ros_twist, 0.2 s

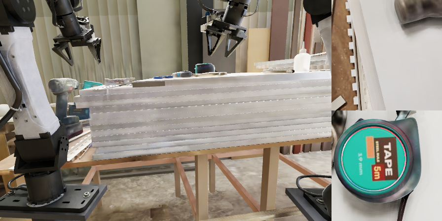R 327 -105 317, 31 31 -90, 71 -70 0, 92. L 279 346 313, 49 -2 -87, -2 -100 1, 92. Camera -305 11 253, 97 12 -20, 11 -99 -5

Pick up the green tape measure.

right_twist: {linear: {x: 0.025, y: 0.048, z: -0.017}, angular: {x: -0.06, y: 0.05, z: -0.21}}
right_gripper: {position: 0.092}
left_twist: {linear: {x: 0.000, y: 0.000, z: 0.000}, angular: {x: 0.00, y: 0.00, z: 0.00}}
left_gripper: {position: 0.092}
